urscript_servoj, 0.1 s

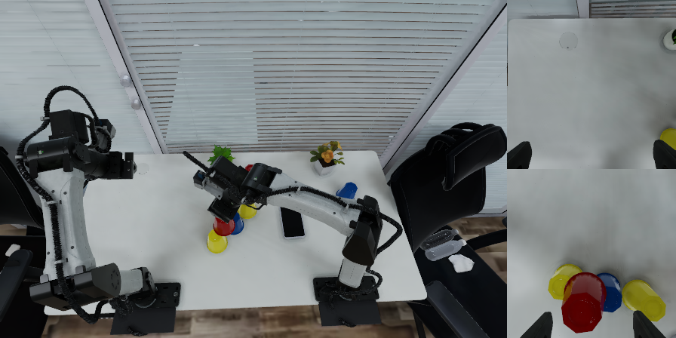R joints 62 102 98 -58 0 0, 209 76 202, 22 42 -88, 88 -47 0, 64. L joints 13 77 99 -85 7 12, 273 353 309, 48 -1 -88, -1 -100 1, 94. Camera -151 8 926, 56 -4 -83, -4 -100 2
servoj([1.0773, 1.7841, 1.7191, -1.0125, -0.0025, -0.0067]) # right
rq_move(80) # right
servoj([0.2335, 1.3357, 1.7314, -1.4774, 0.1263, 0.2064]) # left
rq_move(0) # left

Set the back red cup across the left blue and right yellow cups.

servoj([0.9327, 1.7699, 1.6919, -0.9998, 0.0044, 0.0066]) # right
rq_move(49) # right
